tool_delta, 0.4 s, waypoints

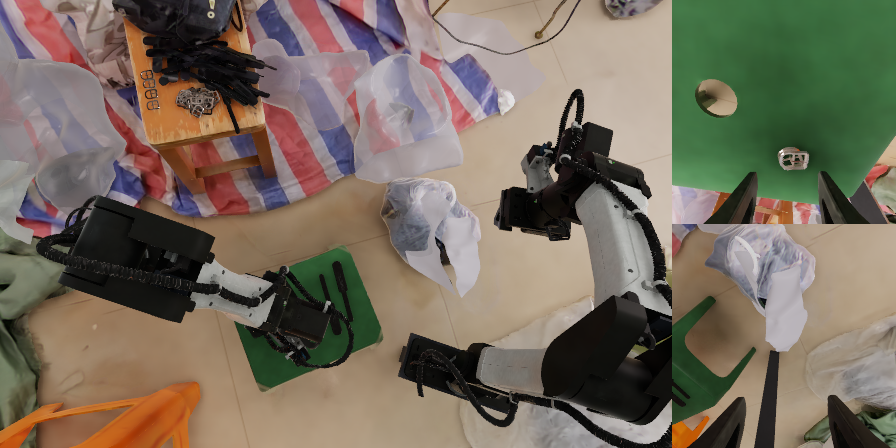R 387 777 167, 0 100 -1, 99 0 -14, 58. L -45 928 20, -1 100 0, -83 -1 -56, 43. Camera 1239, 9 98 20, 100 -9 0

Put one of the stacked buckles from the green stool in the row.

R500500500500500500501 L503503509500500506501
